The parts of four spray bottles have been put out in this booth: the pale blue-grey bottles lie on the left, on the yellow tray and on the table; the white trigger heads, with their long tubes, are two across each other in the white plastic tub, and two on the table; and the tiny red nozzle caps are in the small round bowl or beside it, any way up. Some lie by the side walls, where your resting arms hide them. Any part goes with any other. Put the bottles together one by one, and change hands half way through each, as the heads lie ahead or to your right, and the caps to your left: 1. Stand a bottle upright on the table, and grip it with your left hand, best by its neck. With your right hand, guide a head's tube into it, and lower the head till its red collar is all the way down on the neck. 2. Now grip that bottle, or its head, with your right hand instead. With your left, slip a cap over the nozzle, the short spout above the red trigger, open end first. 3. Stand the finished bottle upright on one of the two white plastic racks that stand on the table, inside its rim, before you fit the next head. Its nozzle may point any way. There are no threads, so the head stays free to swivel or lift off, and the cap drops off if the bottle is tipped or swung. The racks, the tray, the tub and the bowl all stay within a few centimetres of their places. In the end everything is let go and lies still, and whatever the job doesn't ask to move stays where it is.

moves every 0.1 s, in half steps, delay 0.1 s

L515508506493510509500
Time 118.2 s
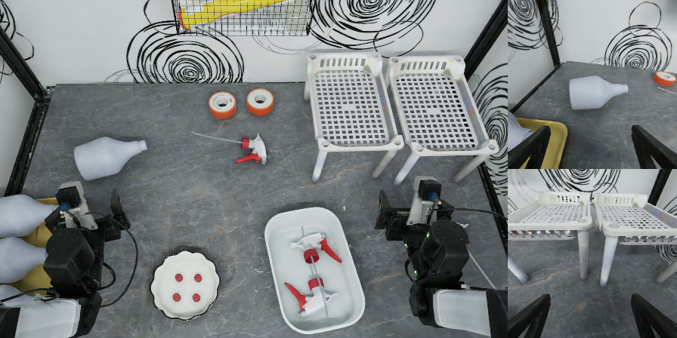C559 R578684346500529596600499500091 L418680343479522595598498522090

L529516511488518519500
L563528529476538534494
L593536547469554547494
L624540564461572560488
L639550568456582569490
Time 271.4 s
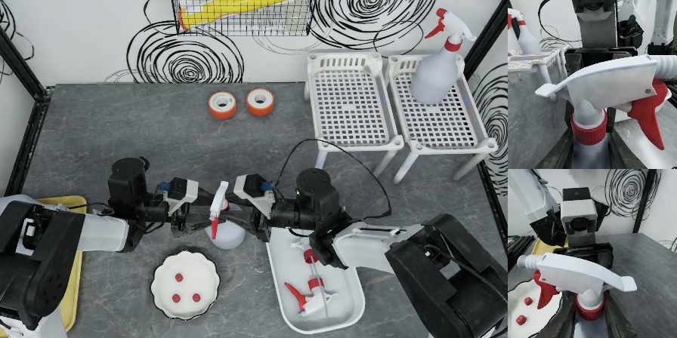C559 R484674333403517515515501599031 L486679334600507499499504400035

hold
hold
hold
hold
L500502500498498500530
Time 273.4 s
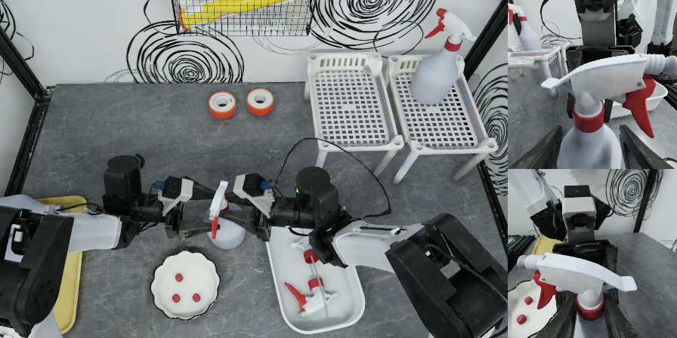C559 R484674333403518514515501599031 L482677335599510500500503400063

L449490490492498513500
L449498484488496513500
L445510470484490520500
L440514461483486528500
L437520436486484549494
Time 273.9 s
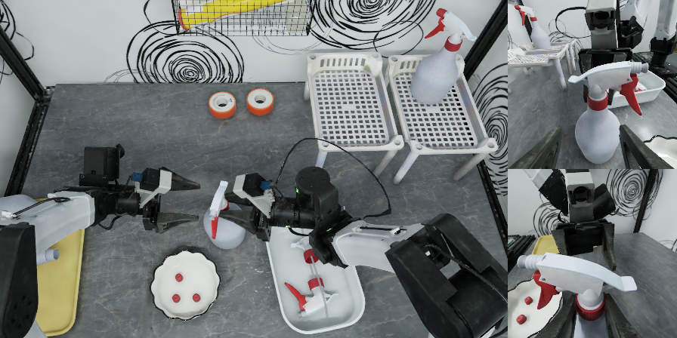C559 R484674333403518514515501599031 L471674335598518506506505400063

L433530416488486567494
L437546382486494587488
L436566356481500600488
L435580344475504614488
L435582342472504620488
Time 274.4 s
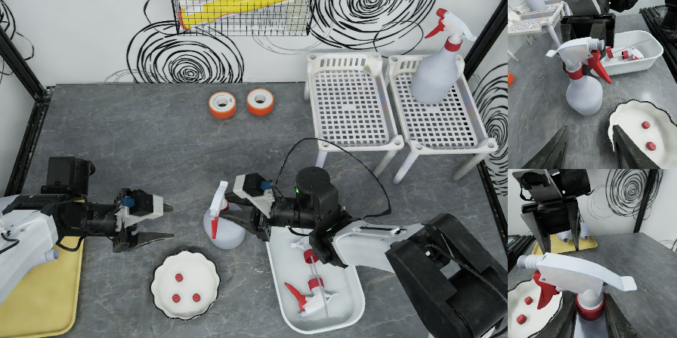C559 R484674333403518514515501599031 L461674320579560516509515401045

L447580363474504624488
L451578386476502626491
L463574419480500627495
L468562448488498627500
L474548477495496616500
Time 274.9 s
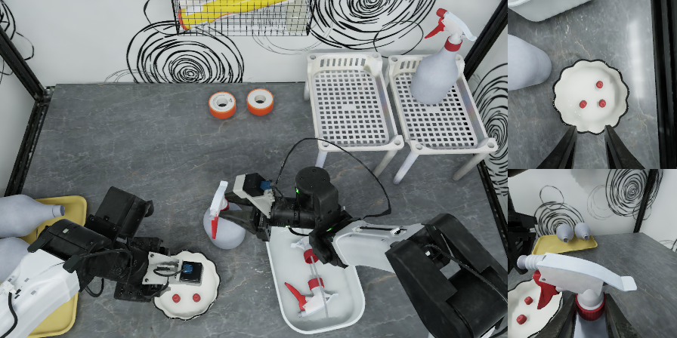C559 R484674333403518514515501599031 L464685299517598504484506402031

L475538487500496607500
L467526492503492583500
L463514492503494563500
L457502491501492542500
L459498491501494530500
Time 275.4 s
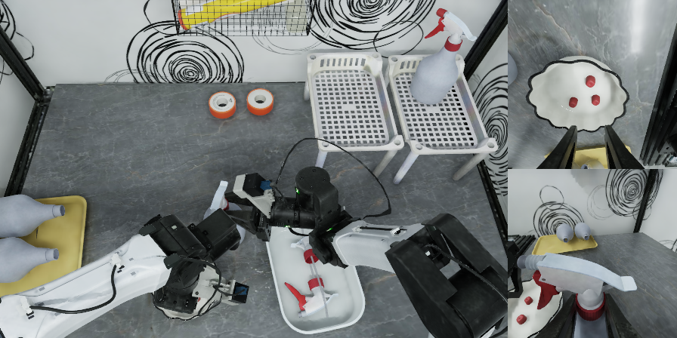C559 R484674333403518514515501599031 L467690299483599505482502402031

L461498492497496524500
L465498490496498522500
L469500488496498520500
L469500488496498520500
L475500489496500516500
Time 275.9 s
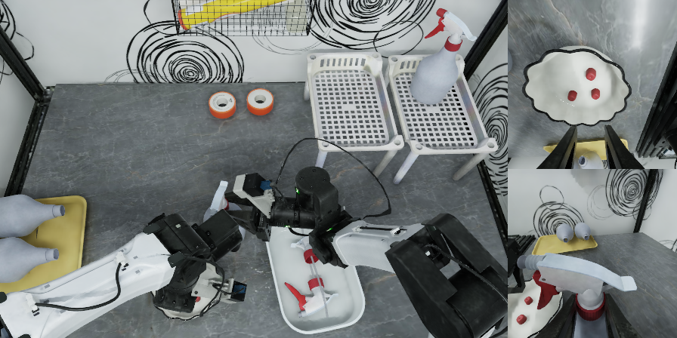C559 R484674333403518514515501599031 L464690299478597505484502401031

L481500492497500512500
L491500495497500506500
L496500498
hold
hold
